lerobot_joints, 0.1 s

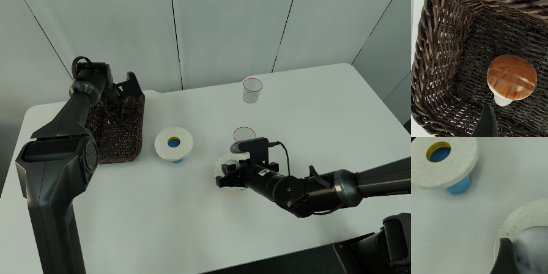R joints 61 97 -38 87 -33 -38, 267 -41 148, 70 24 -67, 13 -97 -21, 46. L joints -6 136 -118 6 56 69, 557 262 124, 34 5 -94, -92 -20 -34, 75. Camera 1 96 711, 55 -13 -83, -22 -98 0
{"right_j1.pos": 61.3, "right_j2.pos": 96.6, "right_j3.pos": -38.3, "right_j4.pos": 86.6, "right_j5.pos": -32.8, "right_j6.pos": -38.1, "right_grip.pos": 46, "left_j1.pos": -5.7, "left_j2.pos": 136.4, "left_j3.pos": -118.2, "left_j4.pos": 5.8, "left_j5.pos": 56.1, "left_j6.pos": 69.0, "left_grip.pos": 76}

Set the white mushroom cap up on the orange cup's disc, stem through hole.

{"right_j1.pos": 63.2, "right_j2.pos": 98.0, "right_j3.pos": -37.0, "right_j4.pos": 87.0, "right_j5.pos": -37.8, "right_j6.pos": -41.5, "right_grip.pos": 36, "left_j1.pos": -6.2, "left_j2.pos": 137.4, "left_j3.pos": -118.6, "left_j4.pos": 9.1, "left_j5.pos": 53.8, "left_j6.pos": 69.3, "left_grip.pos": 77}
